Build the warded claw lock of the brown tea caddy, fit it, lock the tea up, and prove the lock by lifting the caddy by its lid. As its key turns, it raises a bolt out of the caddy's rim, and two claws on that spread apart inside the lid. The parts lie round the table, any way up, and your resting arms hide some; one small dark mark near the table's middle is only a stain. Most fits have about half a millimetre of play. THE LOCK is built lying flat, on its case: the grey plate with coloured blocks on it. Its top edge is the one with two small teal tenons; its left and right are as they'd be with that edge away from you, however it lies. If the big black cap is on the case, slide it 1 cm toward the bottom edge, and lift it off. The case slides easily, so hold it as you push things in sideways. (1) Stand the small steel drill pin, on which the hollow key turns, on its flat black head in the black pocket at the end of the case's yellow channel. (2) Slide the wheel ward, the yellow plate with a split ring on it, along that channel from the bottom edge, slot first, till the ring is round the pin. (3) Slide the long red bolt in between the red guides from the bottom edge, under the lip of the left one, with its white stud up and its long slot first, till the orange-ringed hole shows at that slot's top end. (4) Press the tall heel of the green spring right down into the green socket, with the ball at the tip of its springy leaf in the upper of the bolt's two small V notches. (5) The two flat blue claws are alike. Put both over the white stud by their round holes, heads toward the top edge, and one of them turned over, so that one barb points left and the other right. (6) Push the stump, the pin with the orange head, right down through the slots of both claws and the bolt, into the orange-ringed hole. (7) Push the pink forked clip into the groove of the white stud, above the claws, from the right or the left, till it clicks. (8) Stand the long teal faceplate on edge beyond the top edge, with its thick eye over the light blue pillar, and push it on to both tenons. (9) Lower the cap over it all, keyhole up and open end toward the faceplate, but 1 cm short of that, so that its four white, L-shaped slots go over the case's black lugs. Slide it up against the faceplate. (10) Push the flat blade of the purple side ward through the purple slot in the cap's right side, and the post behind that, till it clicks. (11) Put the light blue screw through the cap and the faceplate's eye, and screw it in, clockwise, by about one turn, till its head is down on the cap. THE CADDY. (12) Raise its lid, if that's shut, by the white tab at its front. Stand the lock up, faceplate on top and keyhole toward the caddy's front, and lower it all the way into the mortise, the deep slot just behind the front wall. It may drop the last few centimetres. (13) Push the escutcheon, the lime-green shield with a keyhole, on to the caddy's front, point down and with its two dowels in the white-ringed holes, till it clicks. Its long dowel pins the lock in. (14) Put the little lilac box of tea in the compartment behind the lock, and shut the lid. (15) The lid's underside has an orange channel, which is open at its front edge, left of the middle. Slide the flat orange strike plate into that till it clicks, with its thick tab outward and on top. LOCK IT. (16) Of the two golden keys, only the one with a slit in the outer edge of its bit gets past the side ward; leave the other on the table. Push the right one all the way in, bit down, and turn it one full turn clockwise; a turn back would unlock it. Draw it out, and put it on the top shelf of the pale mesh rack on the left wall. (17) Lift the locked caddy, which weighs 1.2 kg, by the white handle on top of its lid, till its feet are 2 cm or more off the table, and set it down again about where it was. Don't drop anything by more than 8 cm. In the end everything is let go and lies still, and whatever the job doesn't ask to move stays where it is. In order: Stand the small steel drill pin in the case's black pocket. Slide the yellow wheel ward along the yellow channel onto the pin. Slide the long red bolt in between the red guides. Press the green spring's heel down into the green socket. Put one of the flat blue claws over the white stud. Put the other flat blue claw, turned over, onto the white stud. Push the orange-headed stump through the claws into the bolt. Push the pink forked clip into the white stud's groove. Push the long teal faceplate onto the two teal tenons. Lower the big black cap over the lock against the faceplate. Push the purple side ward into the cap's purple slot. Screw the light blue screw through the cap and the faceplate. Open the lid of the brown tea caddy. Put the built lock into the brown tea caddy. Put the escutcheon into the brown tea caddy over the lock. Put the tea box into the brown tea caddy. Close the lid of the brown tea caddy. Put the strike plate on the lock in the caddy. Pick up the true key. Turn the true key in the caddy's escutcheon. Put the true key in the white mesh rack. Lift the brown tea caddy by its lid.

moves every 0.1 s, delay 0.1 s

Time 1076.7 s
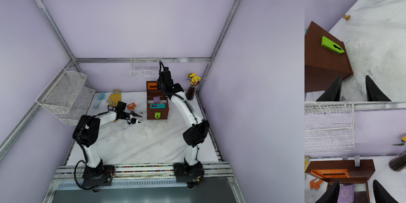C552 R524640407500553585600501500054 L481701361589546501471556422040

R503493507504499499490
R504494506503499499491
R504496505502500499495
R504496504
R503496504
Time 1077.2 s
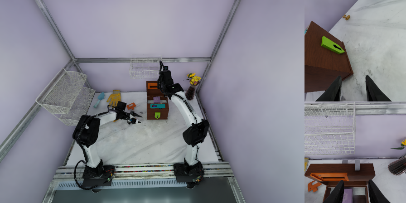C552 R524639408499551586600499501040 L481701361589546501471556422040

R502497502
R501497502
R500498501
hold
hold
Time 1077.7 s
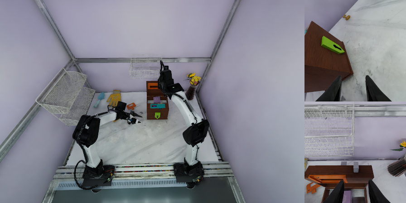C552 R525639409500550587600499501040 L481701361589546501471556422040

hold
R500501504501500501495
R500505508501500500495
R501510514
R501514517
R500511514
R500507512
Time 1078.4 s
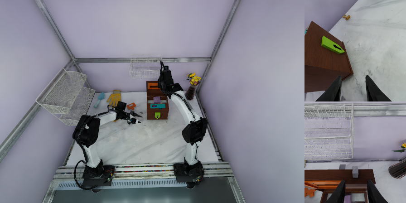C552 R525642413500549587600499500036 L481701361589546501471556422040

R499502510
R499500509
R499502509
R499504508
R500505508
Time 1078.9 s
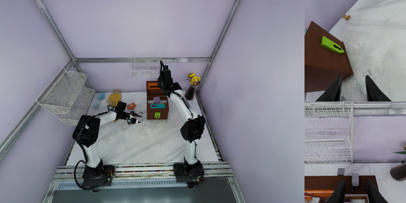C552 R525644418500549587600499501036 L481701361589546501471556422040

R500503506
R500503505
R500502505
R500502504
R500501503
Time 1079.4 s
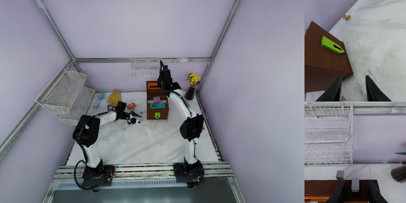C552 R525645420500549587600499501036 L481701361589546501471556422040

R500501501500499500495
R499500500500499501495
R499501500500500500495
R500501500499500500495
R500501500499500500495
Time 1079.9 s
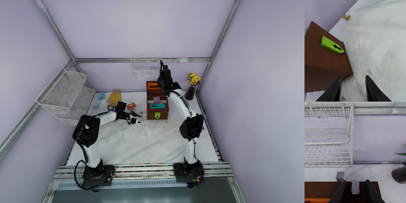C552 R525645420499549587600499501029 L481701361589546501471556422040

R500501500499500500495
R500503499499500500495
R500504499499500500495
R500504499499500500495
R500504499499500500495
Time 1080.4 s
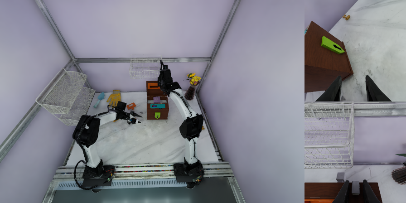C552 R525644421499548588600499501019 L481701361589546501471556422040

R500504499499500500495
R500504499499500500495
R501504499499500500495
R500503499499500500495
R500501499499500500495
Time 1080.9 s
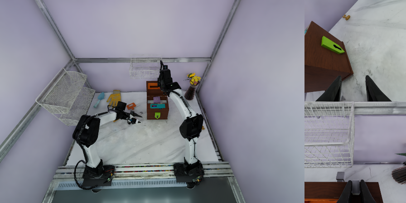C552 R524645421499549587600499502012 L481701361589546501471556422040

R501500499500500500495
R501500499500500500495
R501500499500500500508
hold
hold
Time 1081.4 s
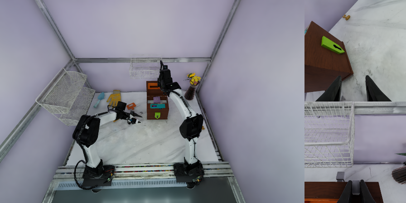C552 R524645421499549587600499502012 L481701361589546501471556422040

hold
R500500497
R500499496
R499498491501500499500
R499498486
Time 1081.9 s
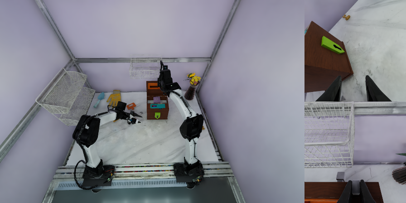C552 R524645420499548588600500502012 L481701361589546501471556422040

R499497479502500499500
R501497475502501499500
R502497471502501499500
R502498470502502498500
R502500471503502498500
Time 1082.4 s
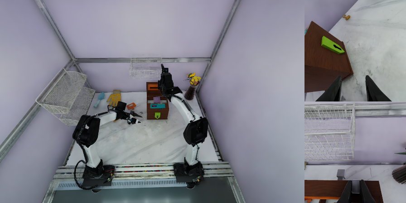C552 R525645414497543590600501503012 L481701361589546501471556422040

R502501471503502499500
R502502472504502499500
R502503473504502499500
R502504474504502499500
R502505475504502499500
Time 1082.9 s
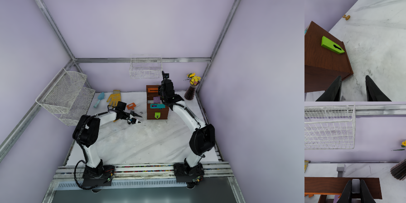C552 R525646403497537593600500503012 L481701361589546501471556422040

R502506476504502499500
R502507476504503499500
R502508477504503499500
R502509477504503499500
R502510478504502499500
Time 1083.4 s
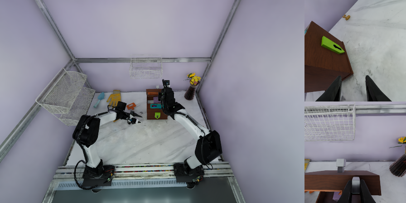C552 R525650394497532595600500503012 L481701361589546501471556422040

R502510479504502499500
R502511480505502499500
R502511481505502499500
R502513482505502499500
R502512484505503499500
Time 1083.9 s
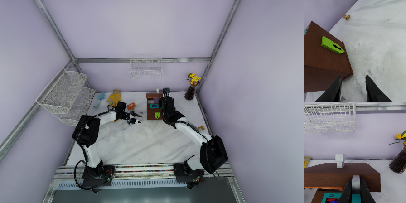C552 R525656386497526596600500503012 L481701361589546501471556422040

R502513485506503499500
R502514485506503499500
R502515486506502499500
R501515487506502499500
R501514489506502500500
